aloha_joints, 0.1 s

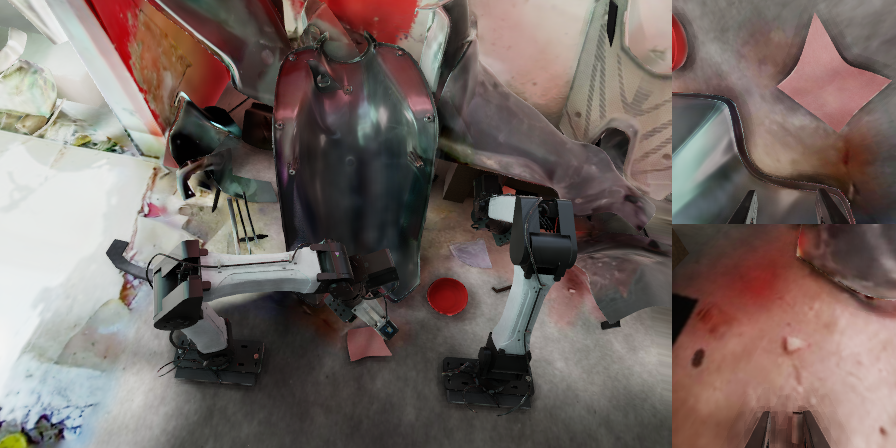R joints 0 120 68 -24 47 71, 393 -437 14, 15 -74 -66, -98 -21 0, 23. L joints -72 89 70 -56 -2 62, 107 -4 134, 11 -24 -96, -71 66 -25, 40. Camera -198 40 990, 51 2 -86, 8 -100 2
[-1.257, 1.554, 1.224, -0.971, -0.030, 1.077, 0.42, -0.009, 2.102, 1.181, -0.411, 0.826, 1.246, 0.24]

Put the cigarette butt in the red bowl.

[-1.257, 1.499, 1.232, -0.908, -0.036, 1.079, 0.42, -0.011, 2.100, 1.177, -0.422, 0.808, 1.236, 0.24]
